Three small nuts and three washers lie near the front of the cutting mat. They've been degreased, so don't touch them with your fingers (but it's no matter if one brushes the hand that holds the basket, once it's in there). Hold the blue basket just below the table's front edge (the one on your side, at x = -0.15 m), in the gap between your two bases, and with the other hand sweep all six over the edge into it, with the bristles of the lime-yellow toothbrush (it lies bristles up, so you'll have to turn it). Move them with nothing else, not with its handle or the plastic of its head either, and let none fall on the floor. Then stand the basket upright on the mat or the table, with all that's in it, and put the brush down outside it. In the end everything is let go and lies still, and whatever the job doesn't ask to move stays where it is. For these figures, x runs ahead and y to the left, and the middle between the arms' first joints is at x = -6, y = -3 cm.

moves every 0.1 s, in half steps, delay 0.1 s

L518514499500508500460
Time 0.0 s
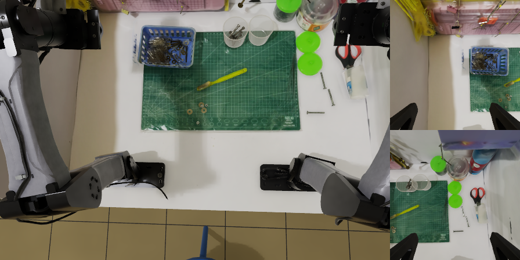C580 R573640323502588548600500496092 L435642324500589546600501498092

L536528500498516500460
L557542498498524500467
L565542499502528502487
L567536498509530503493
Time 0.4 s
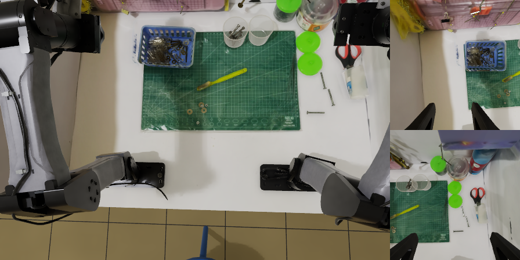C580 R573640323502588548600500496092 L443650324505591541599500488041

L567534502511530502500
L568536504511530502500
L568538506508532501500
L568538506508532501500
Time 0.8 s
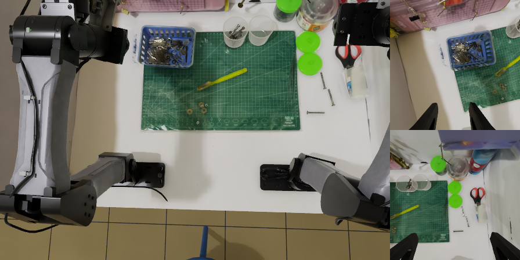C580 R573640323502588548600500496092 L454659323512591539596500471041

L568538508510532500500
L570538508510532500500
L570538506510532500500
L570538508510532500500
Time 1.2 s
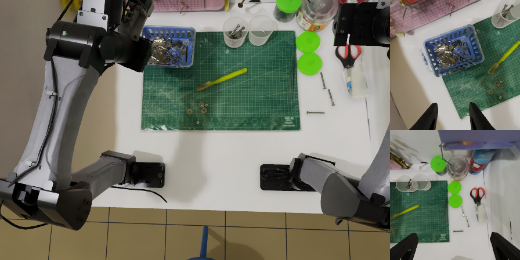C580 R573640323502588548600500496092 L465667322518592536590500456041

L570540508508534499500
L571544510506534499500
L573550509504534499500
L576554507502534500500
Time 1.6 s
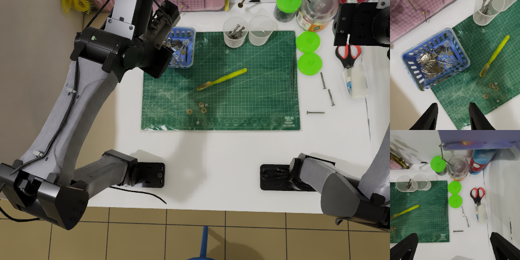C580 R573640323502588548600500496092 L476674323522591534581502442041

L578554506502536498500
L580552506504536497500
L580552504503536495500
L584552501501536494500
